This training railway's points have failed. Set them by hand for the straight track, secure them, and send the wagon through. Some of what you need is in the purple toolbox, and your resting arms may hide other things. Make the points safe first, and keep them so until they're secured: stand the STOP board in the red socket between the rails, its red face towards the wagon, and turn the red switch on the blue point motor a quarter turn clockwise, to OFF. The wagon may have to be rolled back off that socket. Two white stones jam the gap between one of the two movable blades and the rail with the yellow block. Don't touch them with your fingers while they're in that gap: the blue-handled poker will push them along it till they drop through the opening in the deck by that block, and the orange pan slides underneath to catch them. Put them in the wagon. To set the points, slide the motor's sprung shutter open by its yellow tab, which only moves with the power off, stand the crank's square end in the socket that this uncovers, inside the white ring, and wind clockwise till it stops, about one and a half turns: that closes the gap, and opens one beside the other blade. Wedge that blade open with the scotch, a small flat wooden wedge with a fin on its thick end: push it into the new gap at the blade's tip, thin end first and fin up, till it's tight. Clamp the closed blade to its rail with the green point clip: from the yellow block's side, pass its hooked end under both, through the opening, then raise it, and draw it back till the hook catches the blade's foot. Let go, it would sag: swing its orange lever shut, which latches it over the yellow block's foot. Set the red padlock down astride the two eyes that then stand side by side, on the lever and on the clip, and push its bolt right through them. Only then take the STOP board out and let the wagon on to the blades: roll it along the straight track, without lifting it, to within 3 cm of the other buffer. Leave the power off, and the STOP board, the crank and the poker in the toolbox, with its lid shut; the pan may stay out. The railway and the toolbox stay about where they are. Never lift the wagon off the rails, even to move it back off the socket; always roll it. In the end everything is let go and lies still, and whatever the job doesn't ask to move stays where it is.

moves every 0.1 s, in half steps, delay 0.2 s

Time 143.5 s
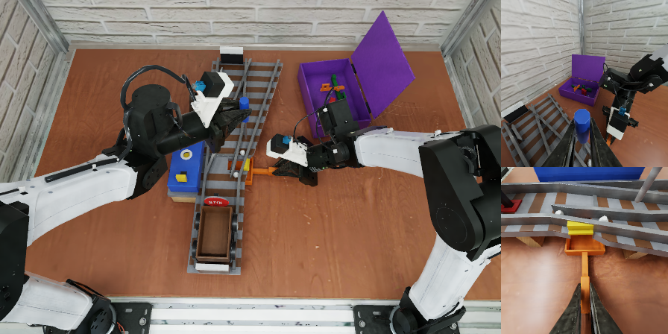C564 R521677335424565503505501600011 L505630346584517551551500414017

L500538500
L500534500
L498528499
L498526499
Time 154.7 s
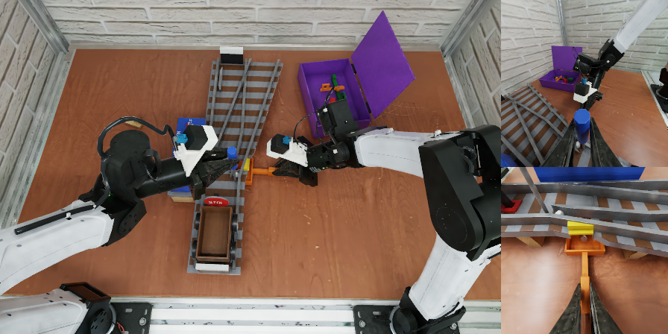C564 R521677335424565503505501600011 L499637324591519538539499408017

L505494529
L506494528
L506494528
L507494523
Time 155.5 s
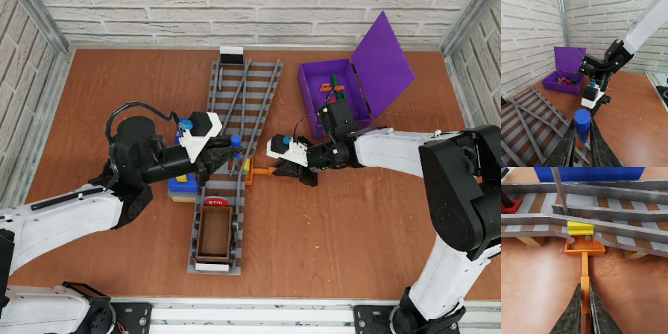C564 R521677335424565503505501600011 L501637330591519538539499408017

L503492512
L504488511
L505488509
L504488508
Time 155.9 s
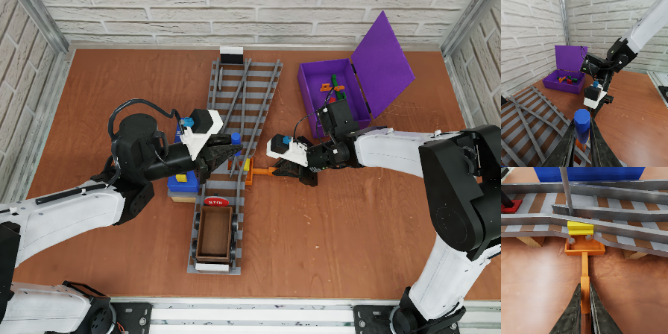C564 R521677335424565503505501600011 L501638332590520538539498408017

L504488508
L504488508
L504488508
L504488508
L504488508
L503490505
L502496504
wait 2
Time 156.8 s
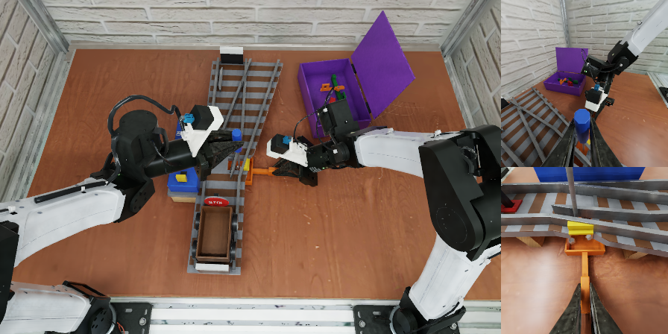C564 R521677335424565503505501600011 L501637333590519538539499408017

R511496499500500503490 L502476501
R522492497499500507490 L500452500
R543492493501500508490 L502432504
R562490493499500507490 L503420505
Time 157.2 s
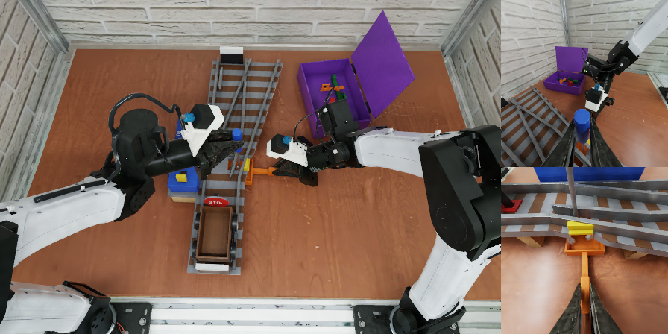C564 R521677335423564503505501600011 L502636333590520538539498408017

R573490491 L510442526488494493490
R576490488 L516472541473490489490
R574490484503496502490 L523500559461484485490
R573490481503496502490 L528516571454482481490
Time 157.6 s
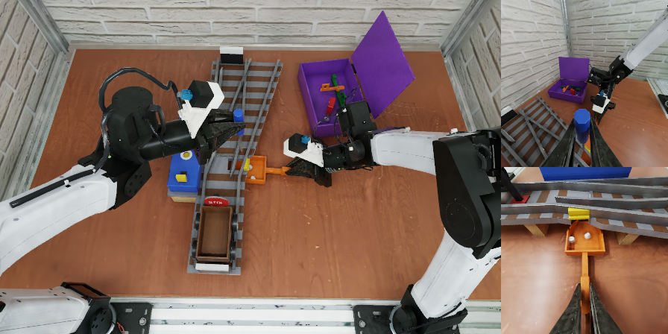C564 R530677335421561504506502600011 L503624337591517539540499408017

R572486480502494504490 L529516576452480480490
R570484479502494504490 L529504579456478478490
R554458471502496504490 L521492555471482482490
R536432467502498507490 L512490527483488486490
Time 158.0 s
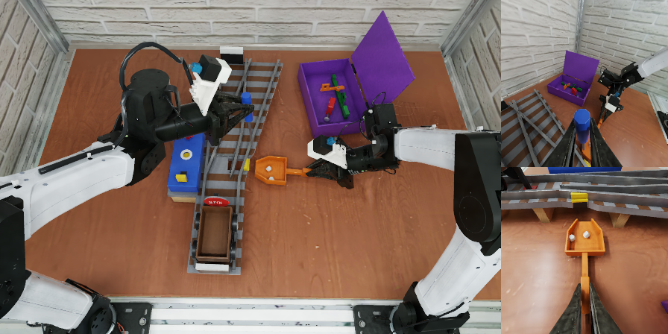C564 R541677334420560505507501600011 L506627346589520541545479413017

R520406465505500509490 L505492507491494493490
R507384465512502514490 L506490502497496495490
R500376467512504517490 L507490501
R496378463509504520490 L507490501
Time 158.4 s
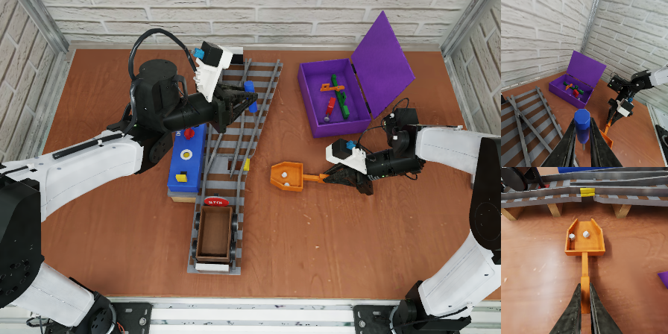C564 R551672328421562504508505600011 L508627353587520545549466419017

R491402475507504521490 L507490501
R480410461505506519490 L507490501
R471412449506508518490 L507490501
R464404439508510516490 L506490499
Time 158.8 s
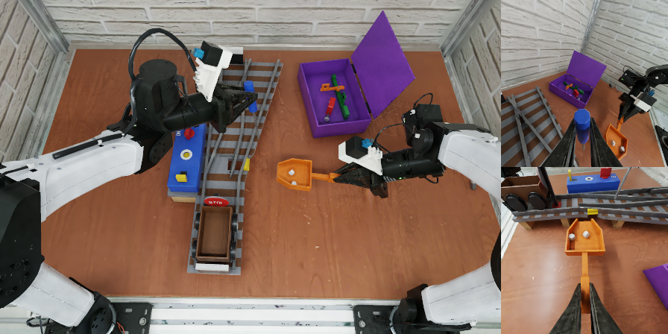C564 R552660322421561507511503599011 L508628353587520545549466420017

R468414460509508517490 L504490501
R465426457506508515490 L502492501
R464436449503510515490 L502494501
R457432435504510514490 L502494501
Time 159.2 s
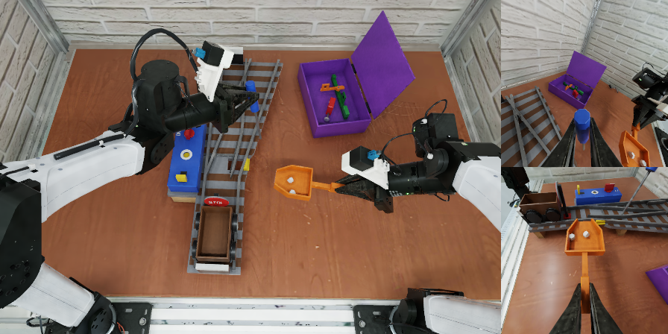C564 R550652313421560512516501599011 L509627353587520545549465420017

R465436457509508512490 L500494500
R467438458507510511490 L500494500
R468442454504512508490 L500496500
R462436439507512508490 L500494500
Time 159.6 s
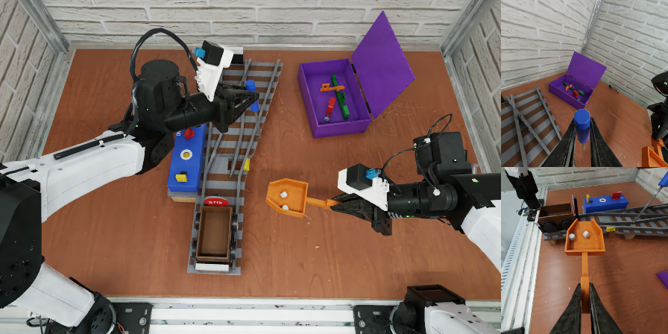C564 R545647302421560515520503598011 L509627353587519546550465421017

R469438458508510509490 L500496500
R464444461504514508490 L500496500
R457450461500516503490 L500496500
R449448458503516502490 L500496500
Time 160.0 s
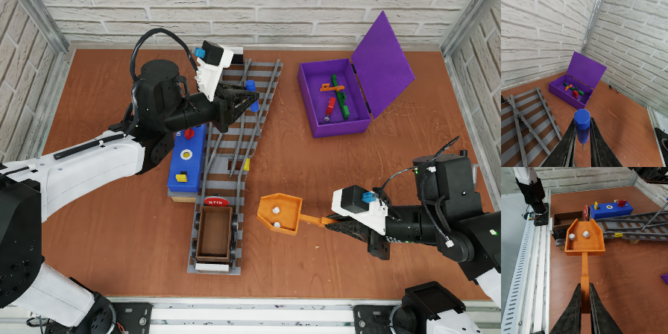C564 R541641292422560519523500597011 L509627353587519546550465421017

R441442471504520498490 L500496500
R432440489504528495490
R441438510506528499490
R439426526509532502490
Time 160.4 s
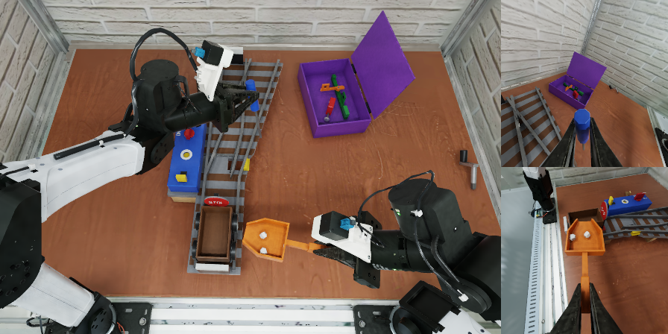C564 R535641281426566515522503597011 L509627353587519546550465420017

R436420529508532499490
R434416522505520494490
R444422519499516489490
R463430524495514483490
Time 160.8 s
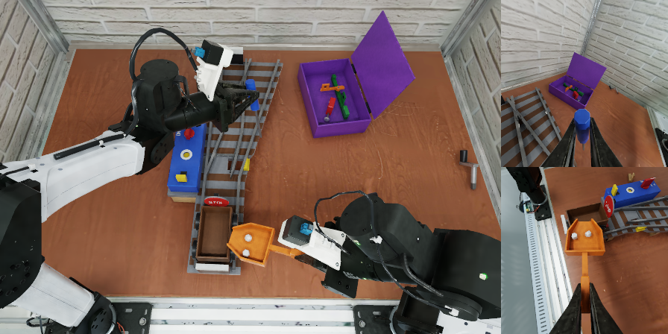C564 R525639278441579518530501596011 L509626353587519546549465420017

R469434516494508482490
R471438508491504483490
R472444503491502483490
R473450502489500481490
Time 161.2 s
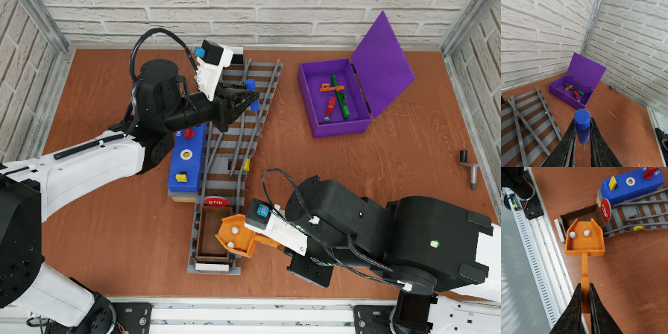C564 R520635281456588517535499594011 L509626353587519546549465420017

R473450499489500481490
R476452499491500485490
R480454497493500489490
R484458498492500494490
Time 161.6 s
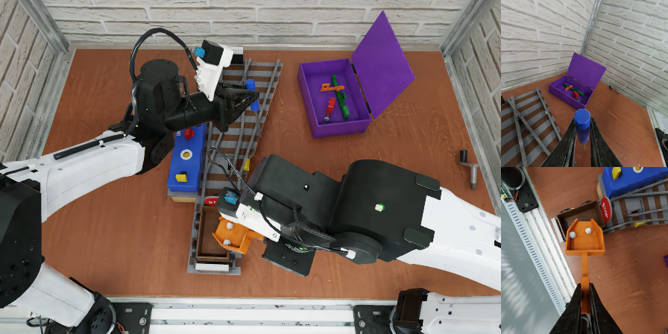C564 R516632283473595512536499593011 L509626353587519546549465420017

R481460498494500495490
R478460498494500495490
R478460498494500495490
R482464496
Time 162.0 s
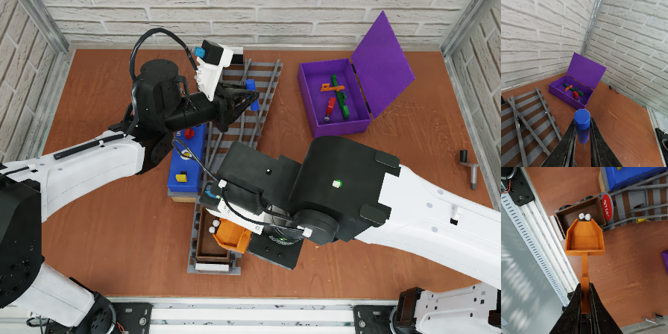C564 R514630283485599507536498593011 L509626353587519546549465420017

R489468494
R493470492498500509490
R488470493500500513490
R487472494500500513490
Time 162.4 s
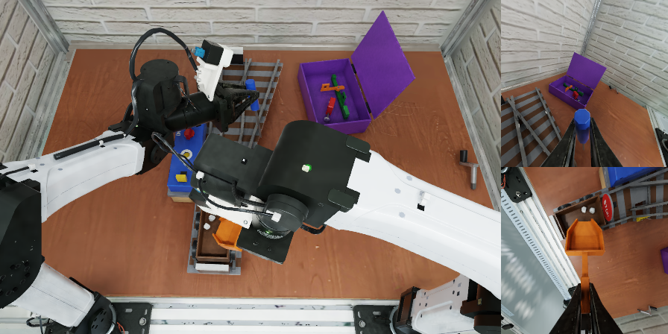C564 R513628284492600505536498593011 L509626353587519546549465420017

R484474495502500514490
R484474495502500514490
R484474495502500514490
R485474496500500513490
R485474496500500513490
R485476496500500513490
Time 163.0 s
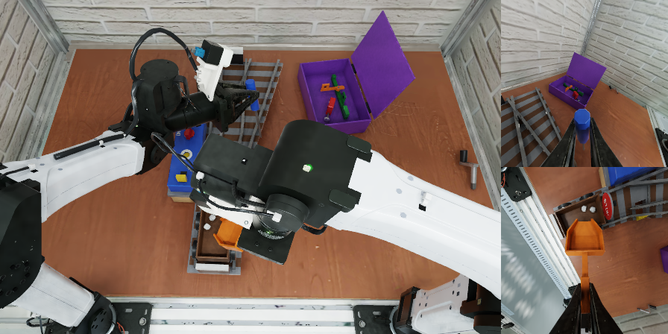C564 R513628284493600505536498593011 L509626353587519546549465420017

R485478496500500513490
R484480498500500513490
R484480498500498513490
R484480498500498513490
R485480496500500513490
R485480496500500513490
R484480498500498513490
R484480498500498513490
R485480496500498513490
R484478498500500513490
R493478492506500528490
R503476490511498544490
R513474487518498558490
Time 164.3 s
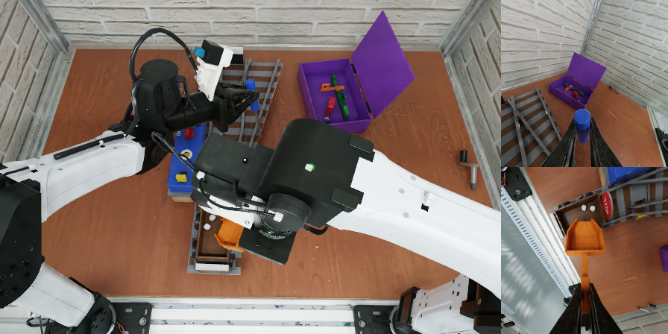C564 R513627284493600505536498593011 L509626353587519546549465420017

R513464487520498565490
R520472488523506564490
R520480491523516564490
R529490490524524560490
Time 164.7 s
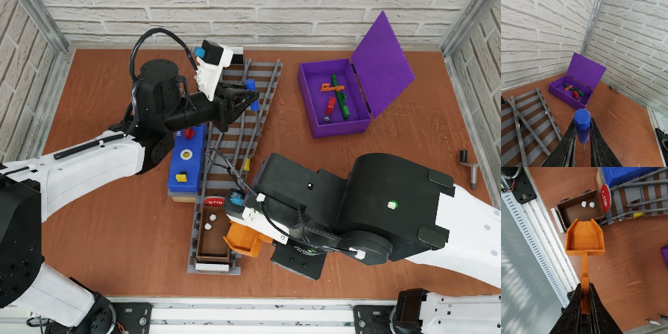C564 R521629280476596512537498593011 L509626353587519546549465420017

R531488489524530560490
R511480499522524550490
R504488508520530549490
R500498513521536547490
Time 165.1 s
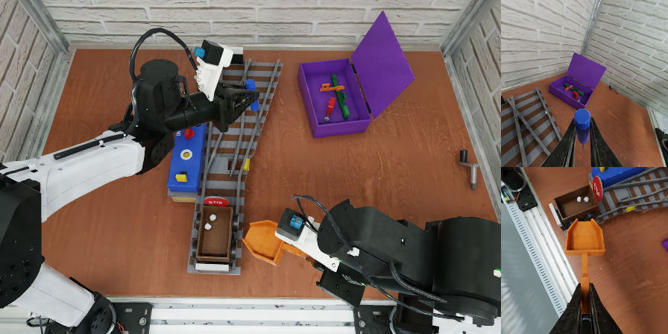C564 R533633275459588524545497589011 L509626353587519546549465420017

R495528516521546542490
R486536524520554539490
R469532536521560542490
R461536540521562542490
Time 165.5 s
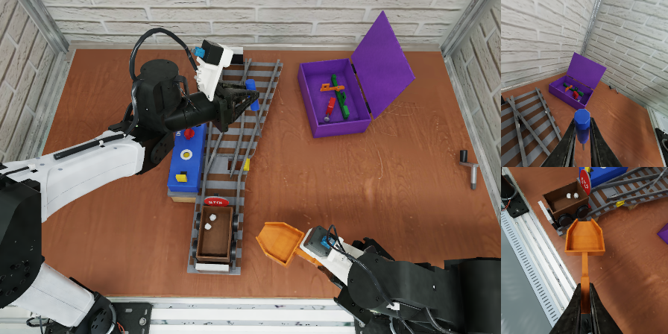C564 R537642274455581537556494582011 L509626353587519546549465420017

R459512536516552541490
R460512532515548542490
R458518528515546545490
R463516521512536540490
